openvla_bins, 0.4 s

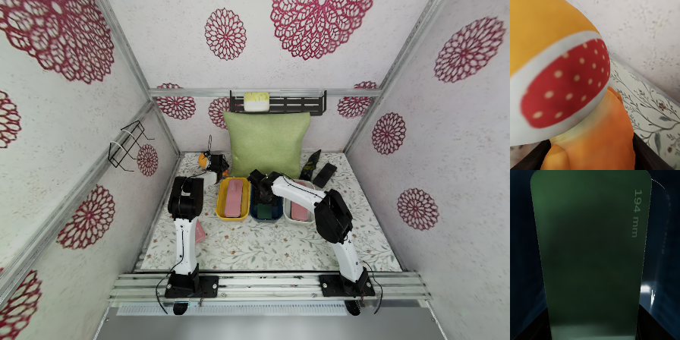R 49 167 831, -2 48 87, 100 4 0, 70. L -225 -27 1005, -16 -23 96, 83 -56 0, 63. Camera 793, 0 -64 -77

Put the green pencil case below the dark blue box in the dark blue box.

132 138 135 123 132 125 194 128 128 128 128 128 128 173
